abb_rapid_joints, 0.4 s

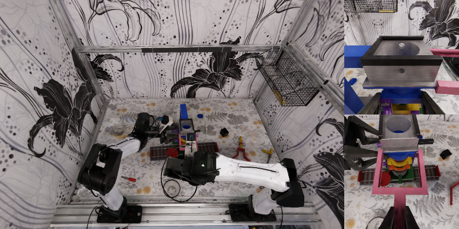R joints 79 94 91 -76 44 74, 180 -12 252, 72 0 -70, 0 -100 0, 15. L joints -18 96 49 30 65 13, 323 31 215, 8 -99 -15, -100 -8 0, 54. Camera -129 58 897, 64 0 -77, -1 -100 -1
T_ROB_R: MoveAbsJ [78.9,94.0,90.7,-76.2,44.4,73.9], vmax, fine, tool0;
T_ROB_R: g_MoveTo 15.2;
T_ROB_L: MoveAbsJ [-18.1,95.9,49.1,30.3,65.1,13.4], vmax, fine, tool0;
T_ROB_L: g_MoveTo 53.9;

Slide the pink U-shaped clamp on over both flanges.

T_ROB_R: MoveAbsJ [78.6,95.1,91.6,-76.4,44.2,73.8], vmax, fine, tool0;
T_ROB_R: g_MoveTo 0.0;
T_ROB_L: g_MoveTo 13.8;
